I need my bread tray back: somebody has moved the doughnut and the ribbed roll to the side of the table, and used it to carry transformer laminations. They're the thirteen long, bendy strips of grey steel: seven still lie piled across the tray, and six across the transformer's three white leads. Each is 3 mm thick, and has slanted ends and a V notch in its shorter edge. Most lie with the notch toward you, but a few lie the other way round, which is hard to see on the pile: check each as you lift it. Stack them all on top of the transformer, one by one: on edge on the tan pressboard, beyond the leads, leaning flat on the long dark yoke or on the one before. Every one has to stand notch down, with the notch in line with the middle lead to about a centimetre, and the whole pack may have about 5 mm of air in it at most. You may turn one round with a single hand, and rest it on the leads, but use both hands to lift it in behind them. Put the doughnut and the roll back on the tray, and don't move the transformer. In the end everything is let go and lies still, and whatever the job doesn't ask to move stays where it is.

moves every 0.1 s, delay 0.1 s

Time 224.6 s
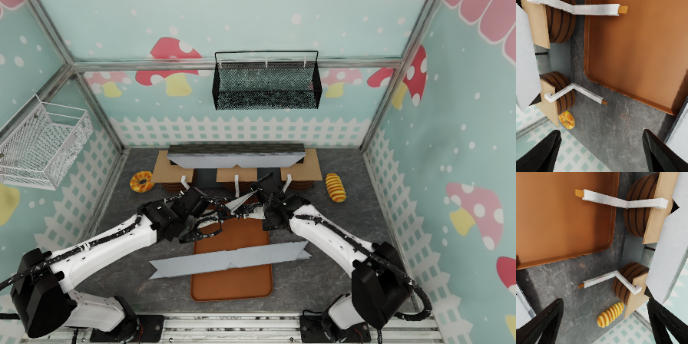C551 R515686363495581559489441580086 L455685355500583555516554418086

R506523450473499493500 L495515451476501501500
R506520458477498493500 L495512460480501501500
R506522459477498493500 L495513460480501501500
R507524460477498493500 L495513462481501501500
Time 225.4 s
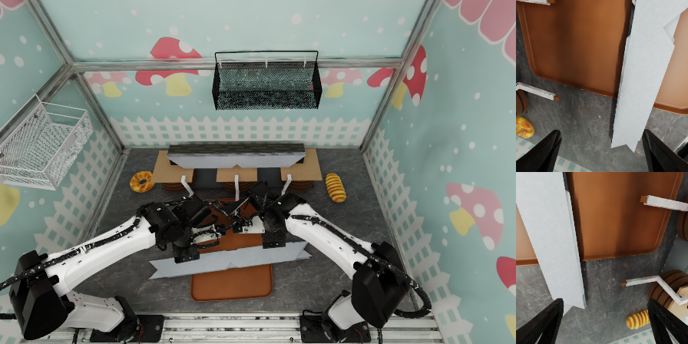C551 R516690346498594533487467593086 L456690337504596528519527405086

R505519473483498493500 L493510475487503503500
R505518475484498494500 L493511477488503503500
R505517476485498494500 L492511478488503504500
R506516477485497494500 L491512478488502504500
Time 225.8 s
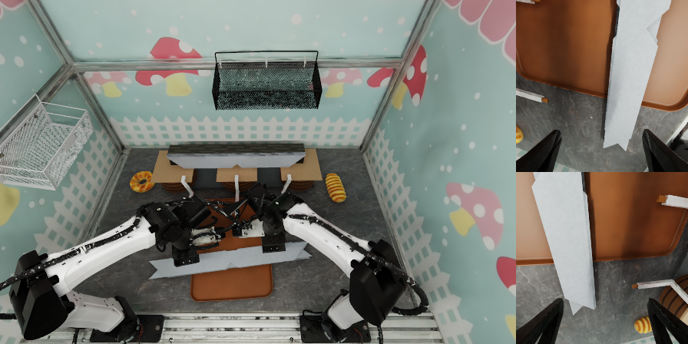C551 R516692342499597526487474596086 L456691334506597522519520404086

R506517476485497493500 L491512478488502504500
R506516476486497493500 L490513478488502505500
R505514479487497494500 L490513480489502505500
R505513482489497494500 L489512483491502506500
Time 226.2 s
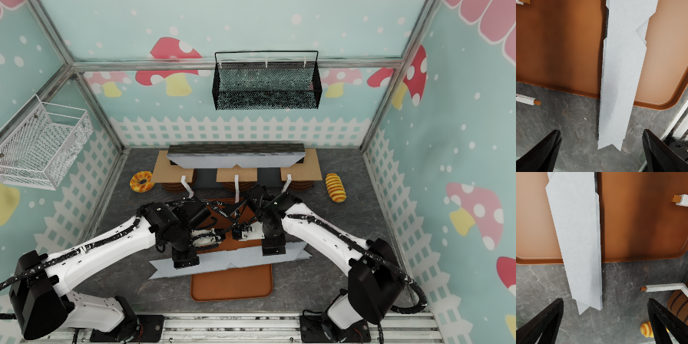C551 R516693339499598521487479597086 L457691332508598517519515403086

R506512484490498494500 L488512484492502506500
R506512485490498494500 L488512485492503506500
R506512485490498494500 L488512485492503507500
R506512486490497494500 L488511485492503507500
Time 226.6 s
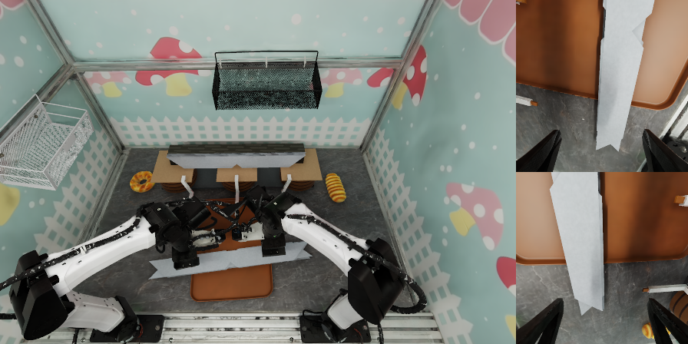C551 R516693338499598519487481597086 L457692331508598516519514403086

R506510487492497495500 L490510488493502506500
R504505491495498497500 L493507492495502504500
R503501494497498498500 L496505495497502503500
R502501497 L498502498
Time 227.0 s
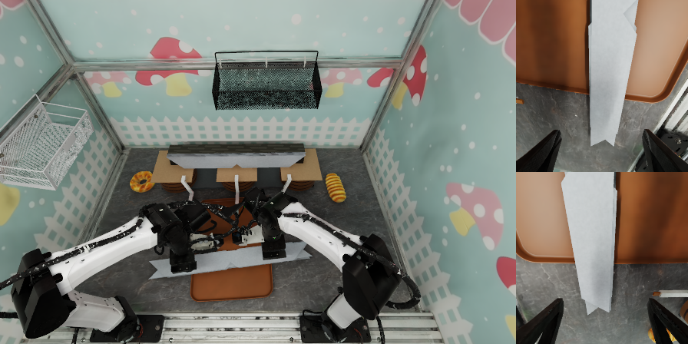C551 R517696336503599513486487598086 L454694328504599510518509402086

hold
hold
hold
hold
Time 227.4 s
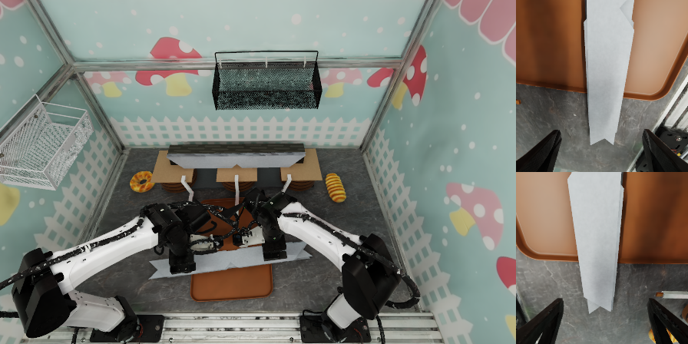C551 R517696335503599512484489598086 L454695328503600509516508402086

R499514500498500500491 L498514500498500499491
R498525499496501499491 L496525500495500499491
R498528498495501499495 L497527499495500499495
R500530497494501499500 L500524503497500497500
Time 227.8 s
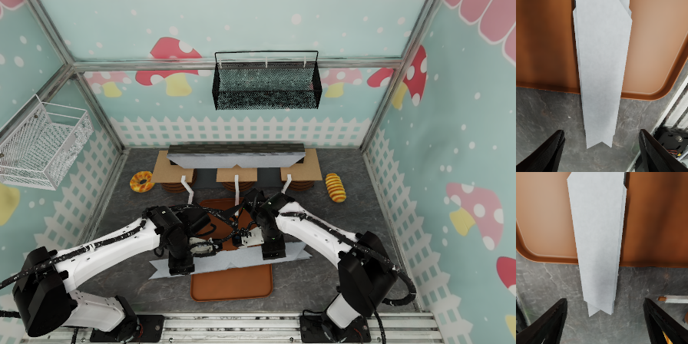C551 R517699335504599509484492598078 L452700326501600505516504401078

R500526497495501500500 L503519505498501495500
R500524498496501501500 L503517505498501495500
R501522497496501500500 L503515505498500496500
R501519497497501500500 L503512504499501497500
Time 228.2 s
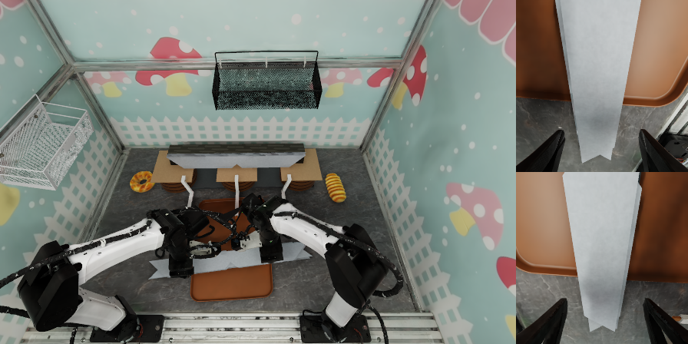C551 R516706334505600504483496599078 L451706326502600500516499401078

R502516498 L503509504500500497500
R503515497 L503508504
R503515497 L503508503
R504515497 L503509503
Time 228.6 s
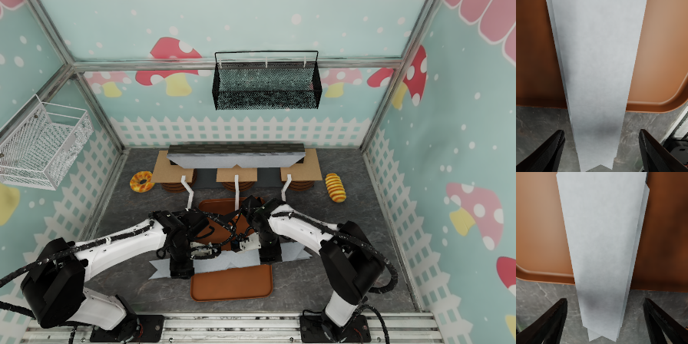C551 R515709334504600503483497599078 L451710326503600498515498401078

R504516498 L503510503
R504513498 L503506504
R504510497 L503503504
R504507497 L503501504
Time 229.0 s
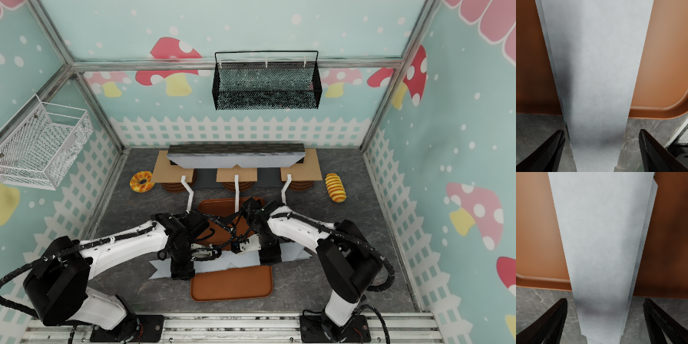C551 R515712334504600503483498599078 L451712326503600498515498401078

R505506497 L503500503
R505506497 L502500502
R505506496 L502500502
R504505497 L501500502
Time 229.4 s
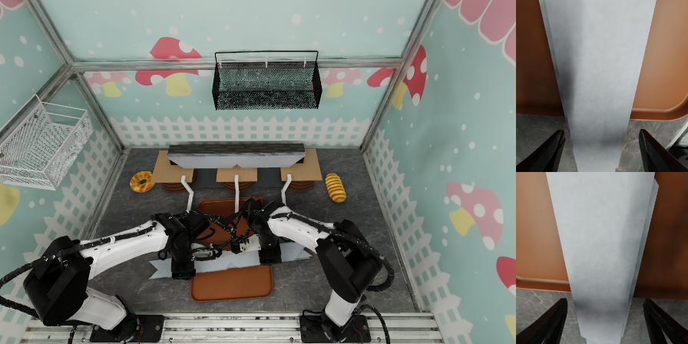C551 R515713334504600503483498599078 L451712327504600499515498401078

R503503499
hold
hold
hold
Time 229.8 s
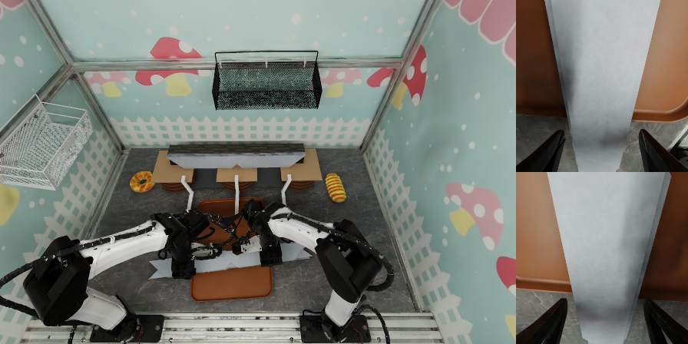C551 R516713334505600502484498599078 L451712327505600499516498401078

hold
hold
R500500499499500500476 L500500500500500500476
R500500499499500500476 L500500500500500500476
R500500499500500500488 L500500500500500500487
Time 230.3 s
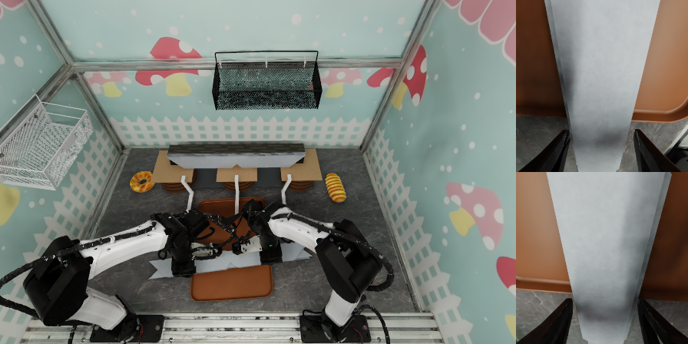C551 R516713334504600502484498599063 L451712327505600499516498401063

R500500499500500500495 L500500500500500500495
R500500499500500500495 L500500500500500500495
R501500499500500500495 L500500500500500500495
R501500499500500500505 L500500500500500500505
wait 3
R500493499 L500493500
R500486499501500500500 L500486500502500500500
R501472501509500501500 L500472502510500501500
R502458502517500502500 L500458503518500502500
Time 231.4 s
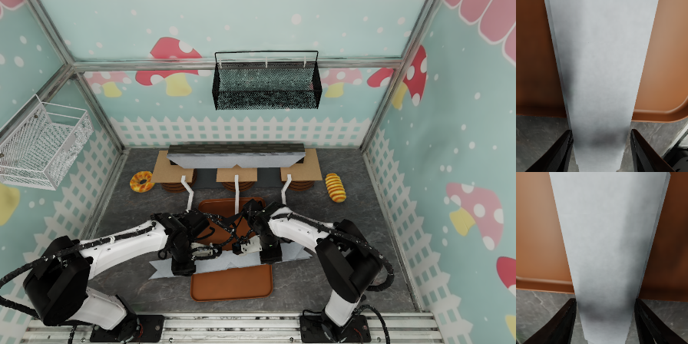C551 R516713333504600503484498599059 L451711327505600500516499401059

R503448511524501503500 L499447513524500503500
R504448518526503503500 L498445523527501505500
R504454531527504501500 L498448537527502506500
R503455540527504501500 L497451546528501506500
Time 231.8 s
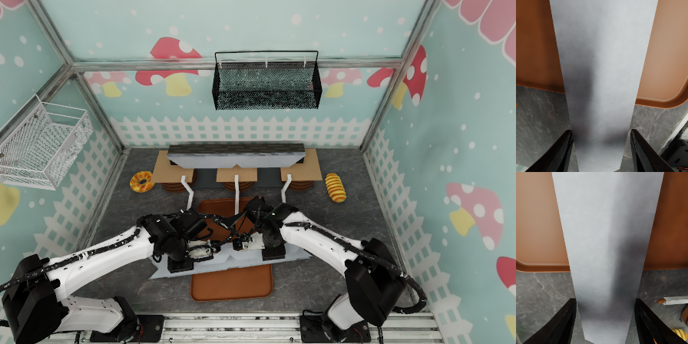C551 R517700336500598521485479597059 L452699329505598519515518403059

R501455548529504502500 L496453554529501506500
R501452553531503503500 L497453559531502505500
R501456555530503503500 L499457562530503504500
R501458555528503502500 L500460562529503504500
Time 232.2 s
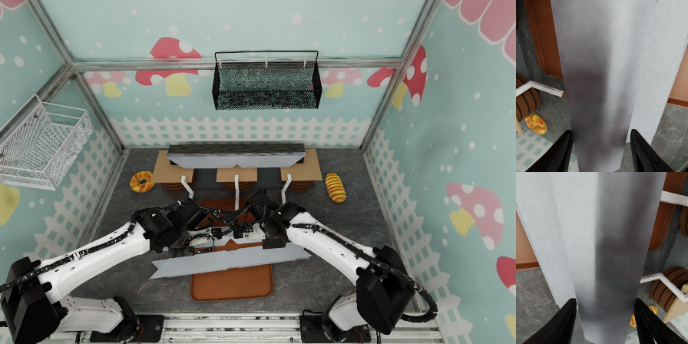C551 R517692348499590544490456589059 L452689343502591541510541409059

R501461552526503501500 L500463559527502504500
R502463552525503500500 L501465559526502504500
R502466553524503500500 L502467560525502503500
R502467554524504500500 L502466561524503503500
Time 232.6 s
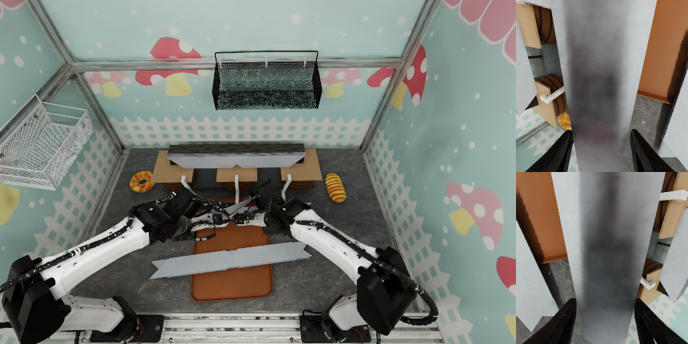C551 R517687359498582557492443582059 L452685355502583555508555417059

R502466555524504500500 L502465562525503503500
R502464555525504500500 L502463562525502503500
R502463555525504499500 L503463562526502503500
R502462556527504499500 L503461562528502503500
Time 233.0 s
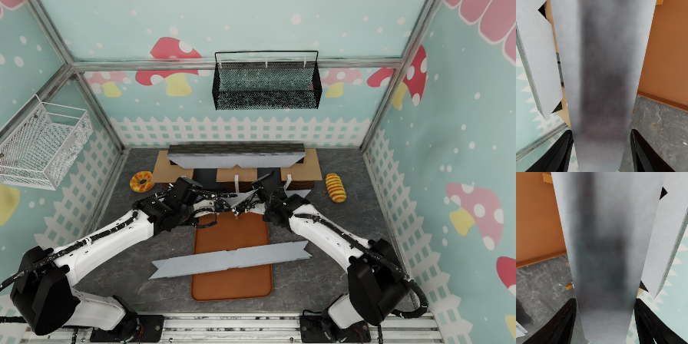C551 R518685372499573569495432573059 L453683370504575566505566425059

R501460556529503499500 L502460562529502503500
R501461550528503500500 L502460555528501502500
R501462544530502499500 L502462548530500502500
R501465539532502499500 L502464542532500502500
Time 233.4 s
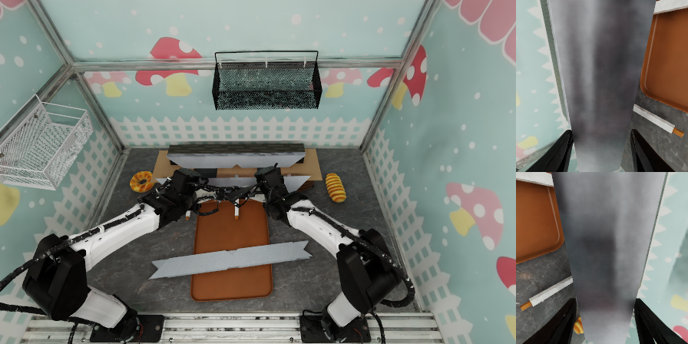C551 R518682386501559581497419559059 L453679384505561579503579438059

R500467533534502499500 L501467535534500502500
R499466530535501500500 L501466531535499502500
R499467537533501499500 L500467538534499502500
R499467546532501499500 L501467547532499502500
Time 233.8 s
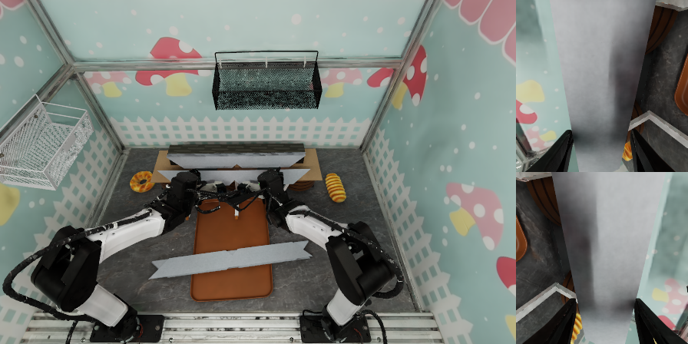C551 R518682394501540592498408540059 L453680393505543590502590457059

R498467538526501499500 L500467539526499501500
R498473537520501499500 L500473537521500501500
R498473539518501499500 L500473539518500501500
R498480544516501499500 L501480545516500501500
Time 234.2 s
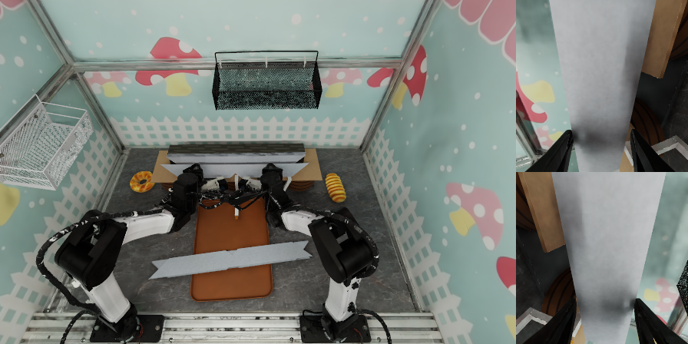C551 R518685405501527596498404527059 L453682403505530595502595470059

R499481532513501499500 L502481534513500501500
R499485523512500499500 L502485524512500501500
R499484518512500499500 L501485519512500501500
R499487518511500499500 L501488519512499501500
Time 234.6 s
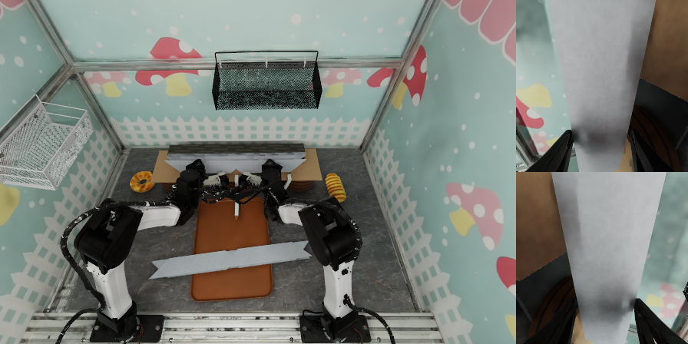C551 R518690413501524597498403524059 L453687411505527596501596473059

R499488517511501499500 L501489518511499500500
R499485515511501499500 L501485516511499500500
R499486514509501499500 L501485514510499501500
R499488512508501499500 L501488513508499501500
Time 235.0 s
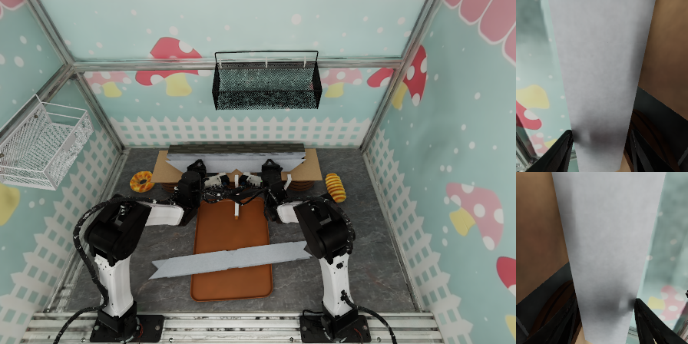C551 R518693417501521598498402521059 L453691414504524597502597476059

R499489510507501499500 L501489511507499501500
R499492509506501499500 L501491511506500501500
R499495509505501499500 L501494510505500501500
R499497510504501499500 L500496511505499501500
